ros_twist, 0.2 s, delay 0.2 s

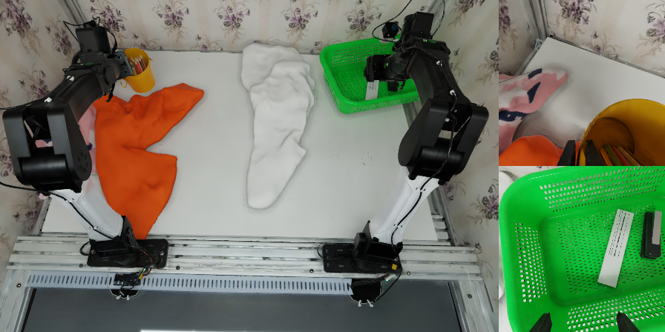R 509 -370 170, 57 4 -82, 5 -100 -1, 51. L 502 388 182, 76 22 -62, 35 -93 10, 6. Camera -150 -3 839, 45 0 -89, 2 -100 1

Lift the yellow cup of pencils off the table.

right_twist: {linear: {x: -0.083, y: 0.075, z: 0.037}, angular: {x: 0.00, y: 0.02, z: 0.39}}
right_gripper: {position: 0.044}
left_twist: {linear: {x: -0.050, y: -0.083, z: 0.007}, angular: {x: 0.00, y: -0.02, z: -0.52}}
left_gripper: {position: 0.000}
